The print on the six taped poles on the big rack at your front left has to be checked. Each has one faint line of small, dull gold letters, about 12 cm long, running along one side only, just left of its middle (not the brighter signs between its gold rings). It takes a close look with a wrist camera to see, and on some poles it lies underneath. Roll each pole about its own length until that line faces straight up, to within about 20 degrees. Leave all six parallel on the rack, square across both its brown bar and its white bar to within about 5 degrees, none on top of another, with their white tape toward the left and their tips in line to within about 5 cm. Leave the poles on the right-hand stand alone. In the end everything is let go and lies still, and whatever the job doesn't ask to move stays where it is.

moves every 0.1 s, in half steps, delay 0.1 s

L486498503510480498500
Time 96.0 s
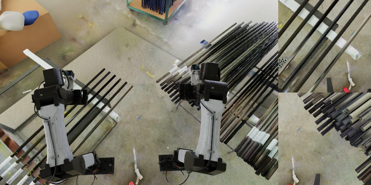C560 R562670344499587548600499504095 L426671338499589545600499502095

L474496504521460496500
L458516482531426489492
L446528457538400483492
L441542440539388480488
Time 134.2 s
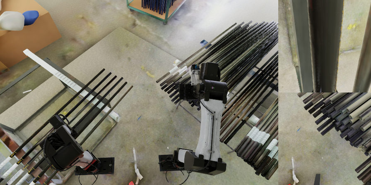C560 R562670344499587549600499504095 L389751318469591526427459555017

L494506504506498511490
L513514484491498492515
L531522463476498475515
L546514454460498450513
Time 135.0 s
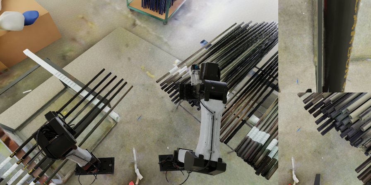C560 R562670344499587549600499504095 L391753315495600504420494559030

L534478471446500427500
L525486478463500449500
L514492488475500467500
L502488501495500496480
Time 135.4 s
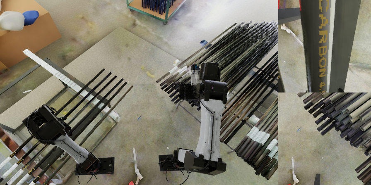C560 R562670344499587549600499504095 L390753316525595482423530556030

L485486515512500518480
L469484532531500544487
L450482550548500566493
L444474554560498582493
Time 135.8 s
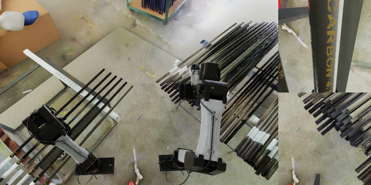C560 R562670344499587549600499504095 L390752316521597487422525558018

L439468557566498589493
L451472544559496582490
L456474538553496575490
L468484530539496556490
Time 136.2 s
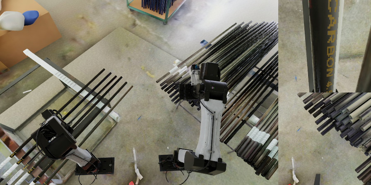C560 R562670344499587549600499504095 L388750318487598513421482559018

L478490521528498540490
L483498514514498523490
L492508508506498511490
L508508492495498496519
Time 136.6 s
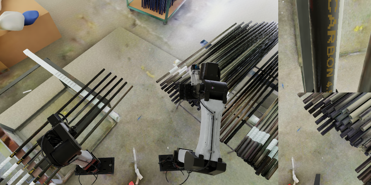C560 R562670344499587549600499504095 L389752317475595520424468557018

L520512478485498485519
L529500467473498471515
L534480467467498460500
L532450470464498456500
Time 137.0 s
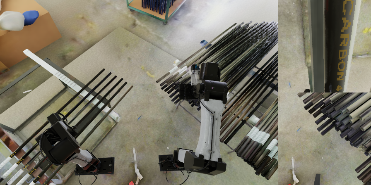C560 R562670344499587549600499504095 L390753316483598513422478559034

L533430468464498452500
L536426472469498456500
L539430471472498460500
L556456461475500467500
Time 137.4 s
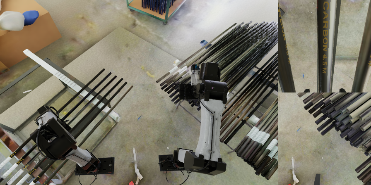C560 R562670344499587549600499504095 L390742316500600501419499559034

L565476454479502472500
L556492461484502480500
L538498477492502488500
L523498486496502494500
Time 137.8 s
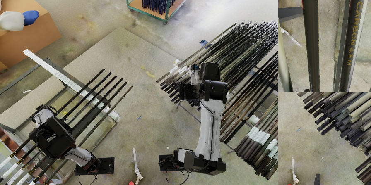C560 R562670344499587549600499504095 L396738312512599492420515558034

L517498492
L514498493
L514498493
L512498492
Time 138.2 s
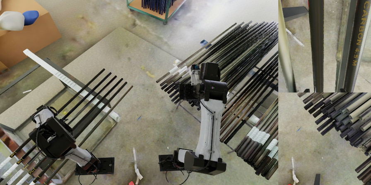C560 R562670344499587549600499504095 L396738311514599491420516558034

L511498494
L506496496
L502496501
hold
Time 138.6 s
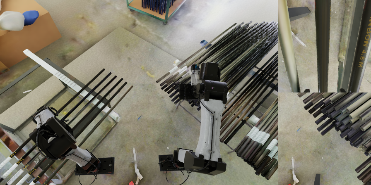C560 R562670345499587549600499504095 L398738310514598490420517558034

hold
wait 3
L499520502498500499500
L498538504497500497500
L499560502492498488500
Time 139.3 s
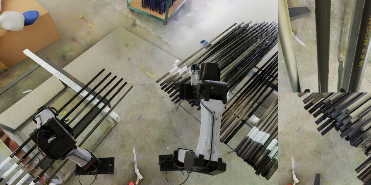C560 R562670345499587549600499504095 L398738310515598490421517558034

L497576501488498482500
L502576496488498482500
L504568495492498488500
L502546496498498495500
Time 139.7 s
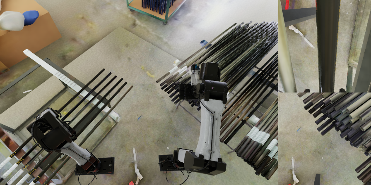C560 R562670345499587549600499504095 L400748309524596483423530557034

L504534495497498497500
L499522497499498497476
L496518500500498500476
L488508508507498509485
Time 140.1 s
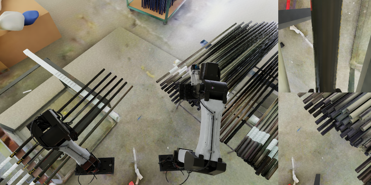C560 R562670345499587549600499504095 L401751309525595482423531556021

L480498516516498520493
L466492529530498541493
L451488542544498560493
L445482548555496576490
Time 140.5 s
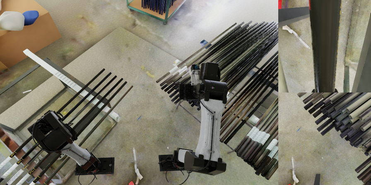C560 R562670345499587549600499504095 L401751309516598490421519558017

L439478552562496583490
L445482542558494577490
L449482537553494570490
L458488532538494553490
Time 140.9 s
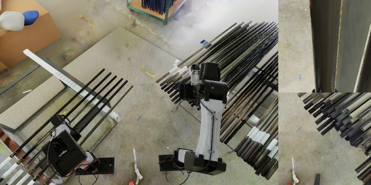C560 R562670345499587549600499504095 L400750310484598515422478559017

L467494525527494538490
L474502519516496520490
L485512509505498509490
L501514494493498491520
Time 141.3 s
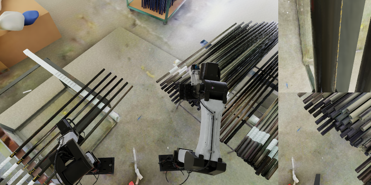C560 R562670345499587549600499504095 L400751310471593523426463556017

L514518478482496477520
L525514472468498458516
L527500472461498449500
L526492474453500436500
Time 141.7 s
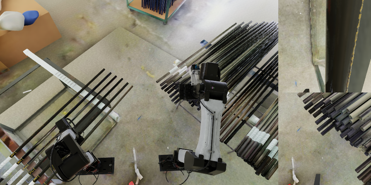C560 R562670345499587549600499504095 L402753308482598513422478559035

L529488473449500430500
L519490480452498434500
L513490484458498441500
L507496490471498457500
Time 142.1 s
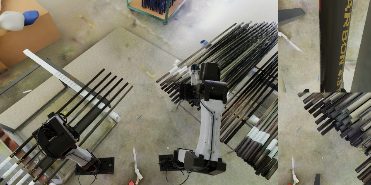C560 R562670345499587549600499504095 L402752308512599491421515559035

L501500494479498472500
L489496504499498497475
L475494518513498516475
L463490530531498539484
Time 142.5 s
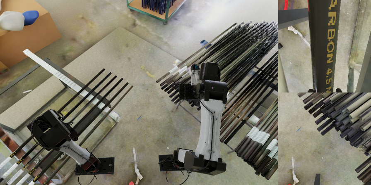C560 R562670345499587549600499504095 L401752309523596483423529557022

L448486545546496561493
L444480545555494576493
L439476550562494583493
L445480542558494577490
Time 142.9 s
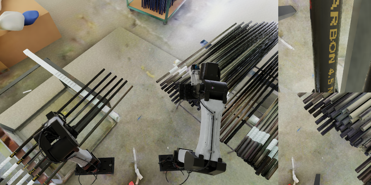C560 R562670345499587549600499504095 L400750310499600503420498560017

L451482538553494570490
L458488532538494553490
L465492526527496538490
L472500519515496522490
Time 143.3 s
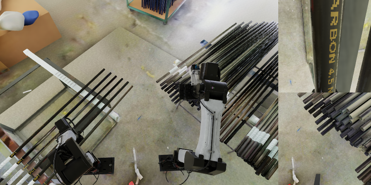C560 R562670345499587549600499504095 L400751310474594522425466557017

L485510511507496509490
L498512495493496495520
L509516480484496482520
L522502470473496467516
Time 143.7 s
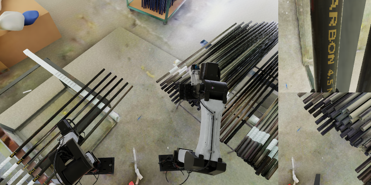C560 R562670345499587549600499504095 L400752309472594522426465557027

L525480472468498458500
L524452473464498452500
L524434473461498449500
L525428476466498453500
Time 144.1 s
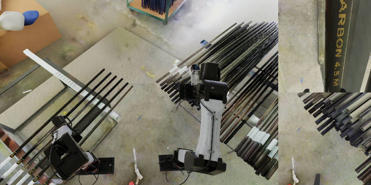C560 R562670345499587549600499504095 L402748308489599508420486559035

L528432475469498456500
L546458463474500465500
L558478455478500471500
L549494462485500478500
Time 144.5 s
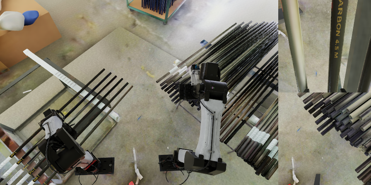C560 R562670345499587549600499504095 L404738306506600496420507559035

L530498476490500487500
L515500491497498492500
L506502496
L503502497
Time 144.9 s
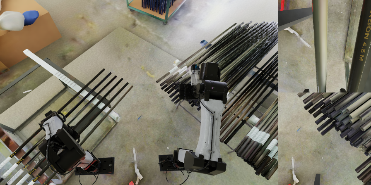C560 R562670345499587549600499504095 L409737303513599491420516559035

L503502497
hold
hold
hold
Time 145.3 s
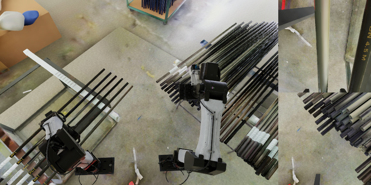C560 R562670345499587549600499504095 L409737303514599491421516558035

hold
L490502509509500515507
L479502519519498528507
L474508526537494551500
L467514532551492570500
L470528530557492575500
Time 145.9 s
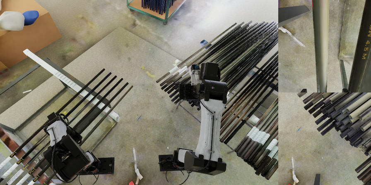C560 R562670345499587549600499504095 L411739302503600501420502559040

L465534537558492573500
L463540536542494555500
L465540531525496537500
L464524528516496524500
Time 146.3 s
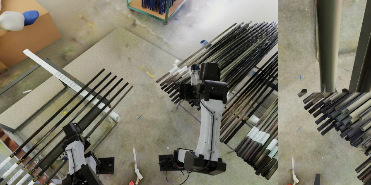C560 R562670345499587549600499504095 L413749301477595520424470557040

L471512522512496518500
L477498518510498513469
L484494513505500509469
L491488505496500498482
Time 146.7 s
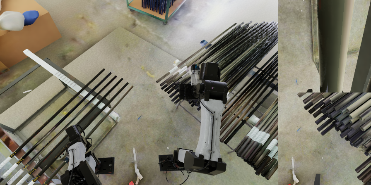C560 R562670345499587549600499504095 L412753301474594522425466556023

L498486495489500489493
L505480493477502473493
L508478491469504461493
L509480493462504447490
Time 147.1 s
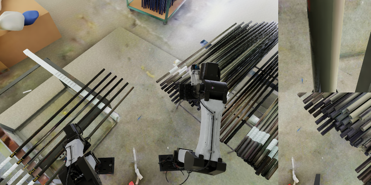C560 R562670345499587549600499504095 L413752300483598514421478558017

L512482492458504441490
L509488495459502443490
L505492498464502448490
L501500498475500463490
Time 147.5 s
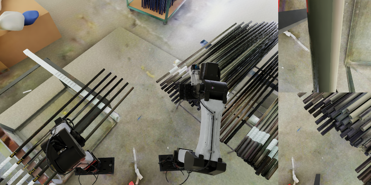C560 R562670345499587549600499504095 L413751299513599490420516558017

L496504498482500475490
L492508503493500491490
L483514510499498502490
L475510518509498515523
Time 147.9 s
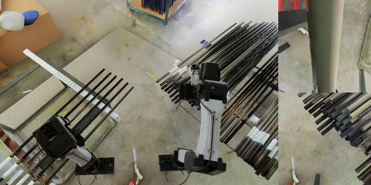C560 R562670345499587549600499504095 L413752300526595483424531557017

L466508524517498527523
L460504528529498545517
L456496531538496560500
L456490531546494570500
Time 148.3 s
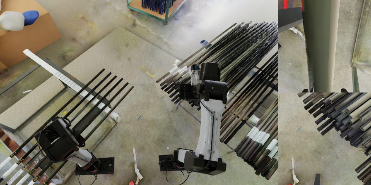C560 R562670345499587549600499504095 L412753301516598491421518558037

L454486532550492576500
L460486527548492571500
L465484526545494563500
L472486521533496545495
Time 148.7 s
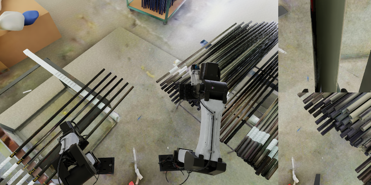C560 R562670345499587549600499504095 L412753301485598514421480558037

L480488516522498531495
L489488506504498511473
L498490495490500493475
L505486489474500474486
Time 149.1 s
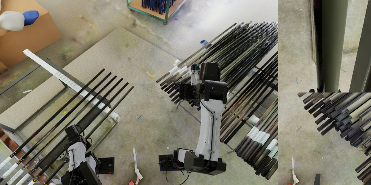C560 R562670345499587549600499504095 L412752302475594522425467557020

L513484486466502457493
L513484486457504447493
L513486484454504439493
L510490487455504442490
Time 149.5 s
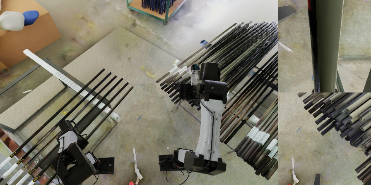C560 R562670345499587549600499504095 L413751300498600503419496558017

L506494487459504448490
L502500490472502464490
L499504493480500476490
L493510497491500492490
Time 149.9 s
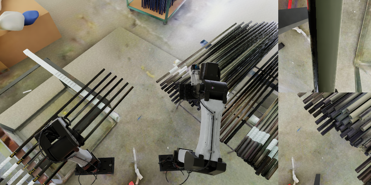C560 R562670345499587549600499504095 L413751300523596486422527557017

L483516504497500503490
L472512514507500518522
L462508523516500533522
L462504523529500549517
